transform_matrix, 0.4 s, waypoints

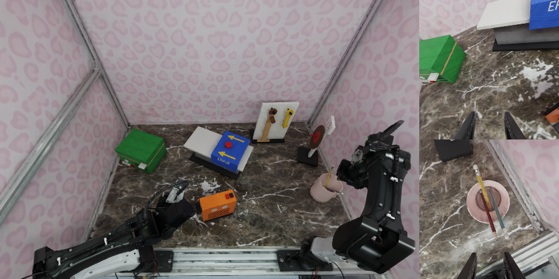R 232 -448 227, 22 -14 -97, -54 -84 0, 31. L 202 190 176, 85 -3 -52, -22 -93 -30, 33. Camera -111 64 887, 64 -1 -77, -1 -100 0
right matrix: 0.812 -0.542 0.216 0.232 -0.522 -0.841 -0.142 -0.448 0.259 0.003 -0.966 0.227; gripper: 0.031
left matrix: 0.476 -0.221 0.851 0.202 -0.373 -0.927 -0.032 0.190 0.797 -0.302 -0.523 0.176; gripper: 0.033

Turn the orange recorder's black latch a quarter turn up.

right matrix: 0.812 -0.541 0.216 0.232 -0.522 -0.841 -0.143 -0.448 0.259 0.003 -0.966 0.227; gripper: 0.030
left matrix: 0.256 -0.432 0.865 0.180 -0.781 -0.620 -0.078 0.168 0.570 -0.655 -0.496 0.162; gripper: 0.035
